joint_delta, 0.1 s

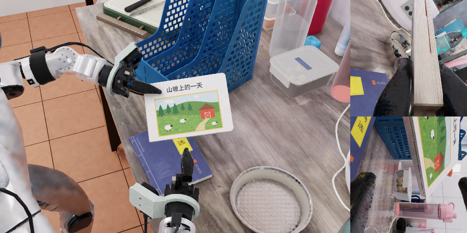R joints -18 -60 23 24 -47 -55 -22, 306 -141 114, 60 80 -9, 10 4 99, 64. L joints -22 28 -11 -1 -85 36 -7, 344 29 156, 64 -76 -11, -39 -44 81, 15. Camera 68 -498 706, 36 59 -72, 86 -52 0

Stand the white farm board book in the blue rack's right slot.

R551496525411646616615505 L516507516392540465619485
